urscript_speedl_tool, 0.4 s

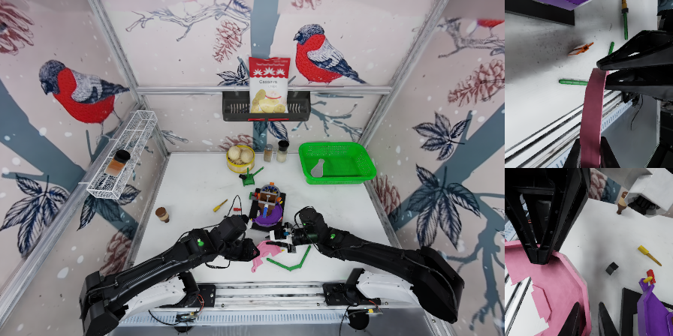R 69 756 285, -90 43 5, -6 -22 97, 17. L 12 740 233, 65 75 9, 75 -63 -19, 16. Camera 901, 0 76 65, 100 -1 0

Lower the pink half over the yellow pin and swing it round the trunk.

speedl(in_tool([0.002, -0.003, -0.067, 0.00, 0.00, 0.00]), a=5) # right
rq_move(212) # right
speedl(in_tool([-0.001, 0.000, 0.000, 0.00, 0.00, 0.00]), a=5) # left
rq_move(255) # left
